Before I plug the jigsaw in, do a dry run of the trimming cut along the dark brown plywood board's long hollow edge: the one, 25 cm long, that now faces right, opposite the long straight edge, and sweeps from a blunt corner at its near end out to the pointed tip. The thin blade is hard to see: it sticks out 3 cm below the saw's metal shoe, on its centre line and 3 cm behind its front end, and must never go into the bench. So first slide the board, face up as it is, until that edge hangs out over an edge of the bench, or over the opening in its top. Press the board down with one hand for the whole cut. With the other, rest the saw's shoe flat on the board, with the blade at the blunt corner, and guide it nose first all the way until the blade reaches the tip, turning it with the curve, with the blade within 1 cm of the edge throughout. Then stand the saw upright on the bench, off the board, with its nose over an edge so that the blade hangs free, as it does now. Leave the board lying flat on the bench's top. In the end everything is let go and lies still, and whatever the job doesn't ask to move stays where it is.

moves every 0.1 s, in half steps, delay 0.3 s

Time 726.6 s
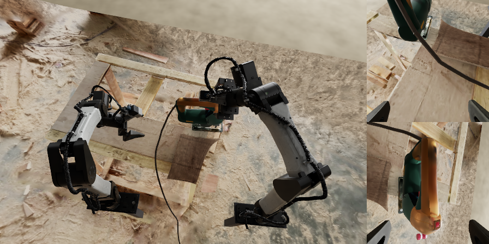C561 R533665364457579544504453588093 L461702357583555511514500401093

hold
hold
hold
hold
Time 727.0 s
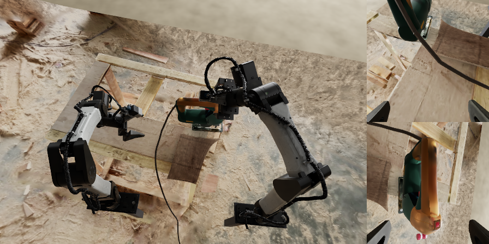C561 R533665364457579544504453588093 L461702357583555511514500401093

hold
hold
hold
hold
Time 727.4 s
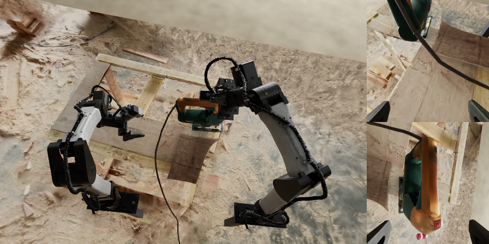C561 R533665364457579544504453588093 L461702357583555511514500401093

done
